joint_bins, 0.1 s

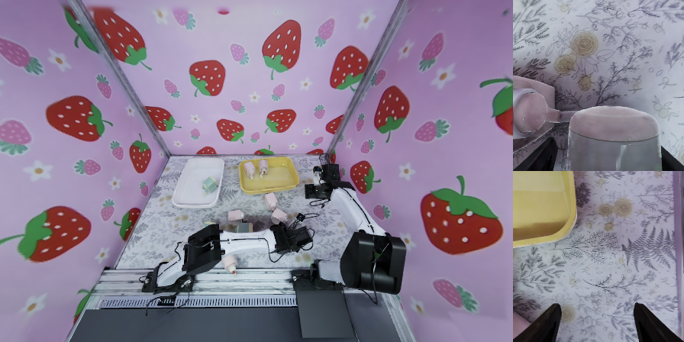R joints -8 82 60 -39 -2 -6, 349 -347 143, 49 -2 -87, -2 -100 1, 68. L joints -78 134 105 -33 -22 -33, 178 -221 46, 44 -34 -83, -63 -78 -2, 80. Camera -53 -57 801, 64 0 -77, -1 -100 0

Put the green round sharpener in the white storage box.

128 129 129 127 128 128 193 128 128 128 128 129 128 114
